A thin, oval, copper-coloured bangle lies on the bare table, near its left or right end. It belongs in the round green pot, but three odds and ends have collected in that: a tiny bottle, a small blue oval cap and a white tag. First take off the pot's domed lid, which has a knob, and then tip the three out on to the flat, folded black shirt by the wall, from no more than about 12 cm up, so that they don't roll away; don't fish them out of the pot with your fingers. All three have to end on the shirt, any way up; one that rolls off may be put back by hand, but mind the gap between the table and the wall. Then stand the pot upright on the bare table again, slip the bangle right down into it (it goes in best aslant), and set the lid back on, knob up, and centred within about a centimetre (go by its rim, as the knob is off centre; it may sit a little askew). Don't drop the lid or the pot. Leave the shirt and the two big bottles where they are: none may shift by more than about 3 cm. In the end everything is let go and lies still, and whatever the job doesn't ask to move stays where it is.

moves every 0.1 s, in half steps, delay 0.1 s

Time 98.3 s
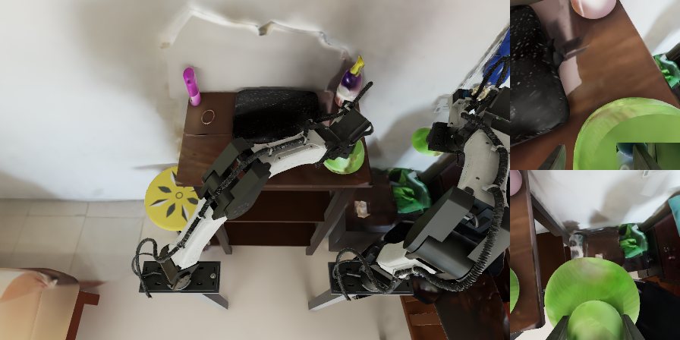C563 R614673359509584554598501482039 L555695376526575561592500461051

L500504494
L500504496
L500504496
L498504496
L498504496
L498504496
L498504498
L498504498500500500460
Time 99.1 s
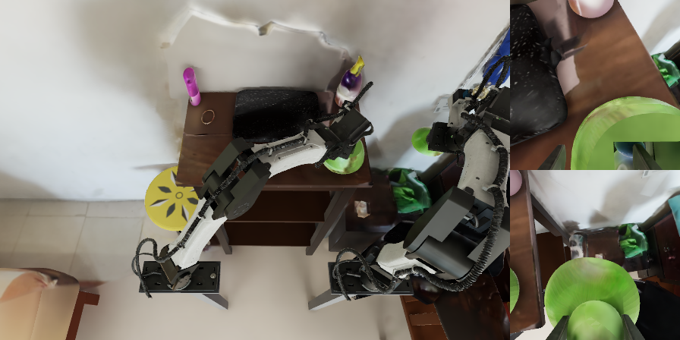C563 R614673359509584554598501482039 L555695375527575561592499460051

L498504498500500500460
L498504498500500500468
L498504498500500500479
L498504498500498500479
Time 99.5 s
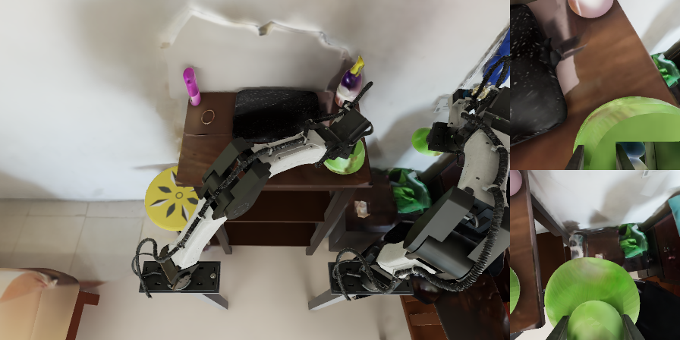C563 R614673359509584554598501482039 L555695375527575561592499460022

L498504498500498500479
L498492500
L498480502
L498450502
L496420500500500500490
L493380508502506494490
L497340518507512482490
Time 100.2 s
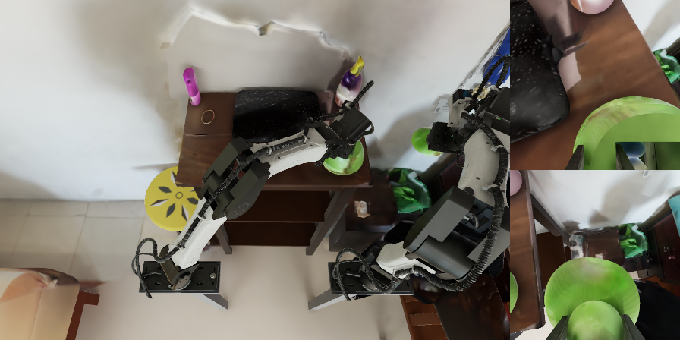C563 R614673359509584554598501482039 L554694374525578558591502459022

L503348520509510479490
L503356520513506479490
L500340532522514467490
L504348526522514467490
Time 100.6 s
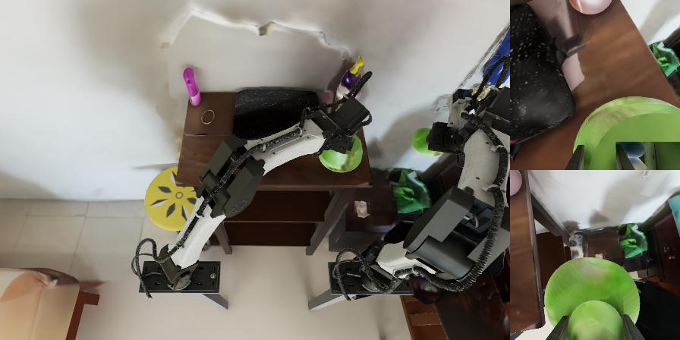C563 R614673359509584554598501482039 L552691375528580554589500454022

L506354524522510469490
L503342540527516462490
L510358533526516464490
L501358544533524458490
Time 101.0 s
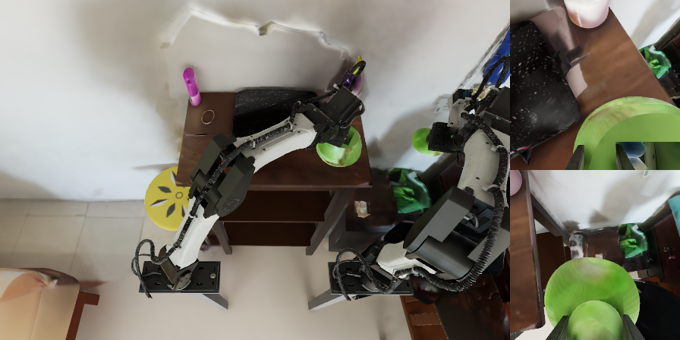C563 R614673359509584554598501482039 L550685378536577552585495448022

L505362540533518462490
L505356548537526454490
L515356541535520458490
L522358529533516462490
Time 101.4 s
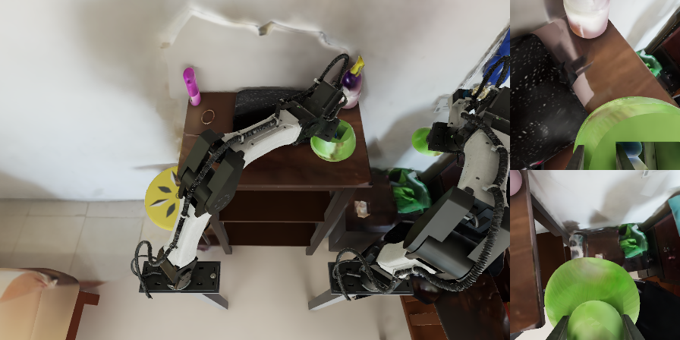C563 R614673359509584554598501482039 L546685383545573551581491442022

L527356522530510466490
L527360514528508470490
L512358531537516462490
L499354548545526457490
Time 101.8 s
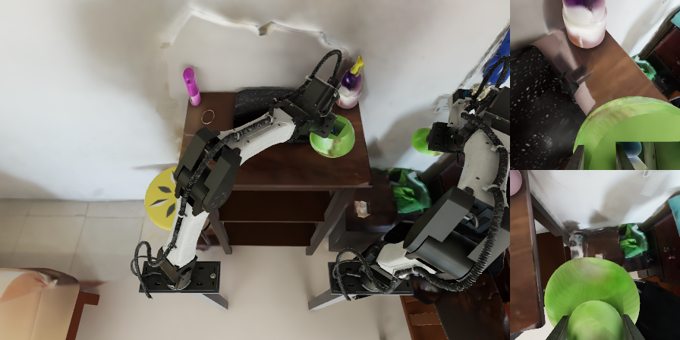C563 R614673359509584554598501482039 L547683384550569552578490438022

L499362544541522459490
L488370559547524461490
L490376557551530461490
L489378553557536462490
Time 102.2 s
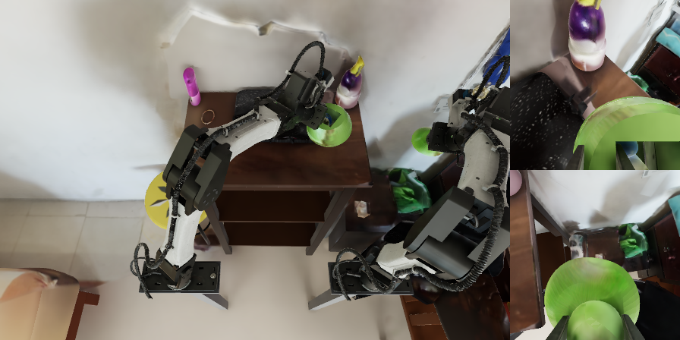C563 R614673359509584554598501482039 L542678392563557553570489429022

L484372557563538460490
L484368557569538460490
L485372553573538463490
L487388547572538469490
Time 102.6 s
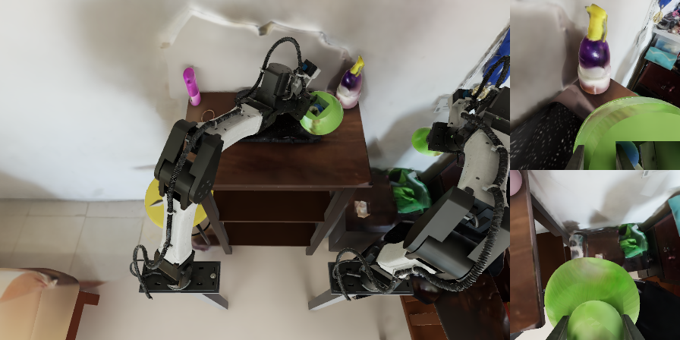C563 R614673359509584554598501482039 L536671402576537553558496419022

L487410541572538473490
L486432537570536478490
L482444533567534480490
L482440527569532482490
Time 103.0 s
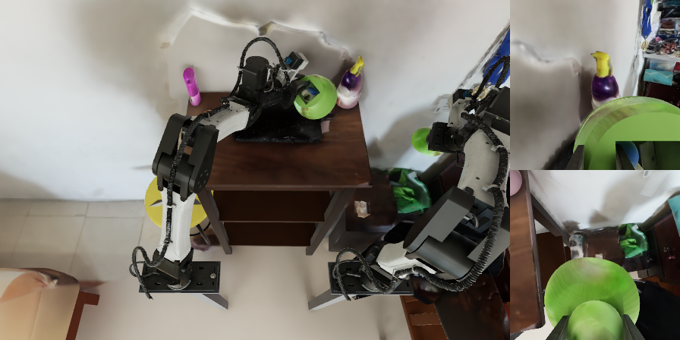C563 R614673359509584554598501482039 L532667409586517548546513412022

L486430523573530483490
L491422521577528483490
L493416520581526483490
L491418515583524485490
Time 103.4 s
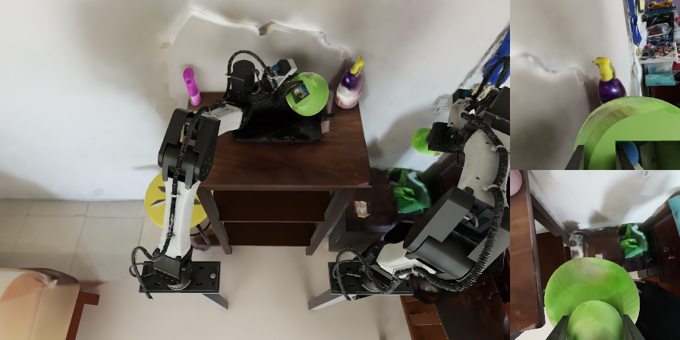C563 R614673359509584554598501482039 L529668413592502539536532412022

L489428511581522487490
L488438505579520489490
L486448503579518491490
L486456499577514493490
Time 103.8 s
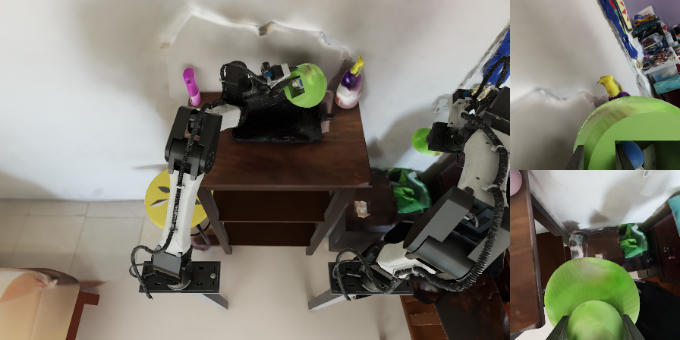C563 R614673359509584554598501482039 L527666415596488527529556422022

L486464497577512493490
L486470495574510495490
L486474493572508495490
L487480491571506495490
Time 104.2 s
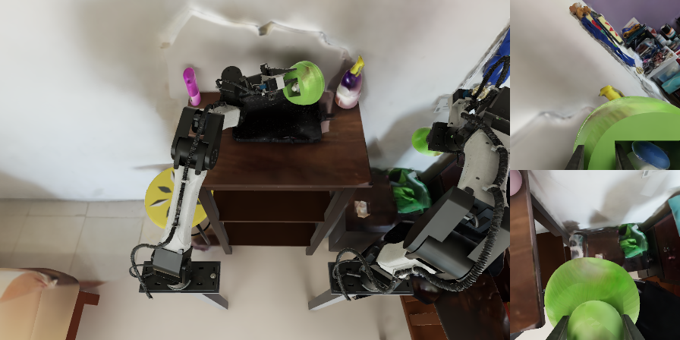C563 R614673359509584554598501482039 L526666414597481513523577441022

L489484491571504495490
L491488491570502497490
L491492489568502496490
L493492491566500496490
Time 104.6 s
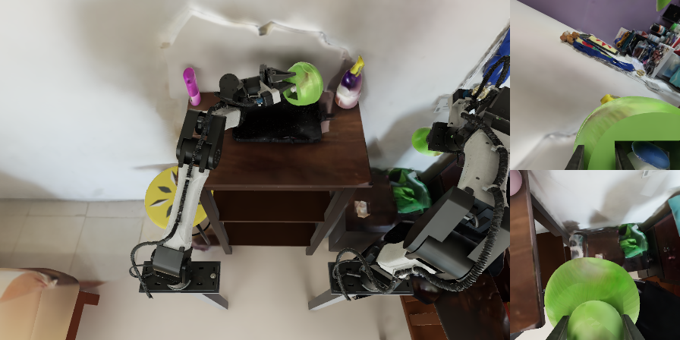C563 R614673359509584554598501482039 L526668411598480500519592466022

L494494494564498496490
L496496496560498498490
L498496500554496498490
L498494504546494495490
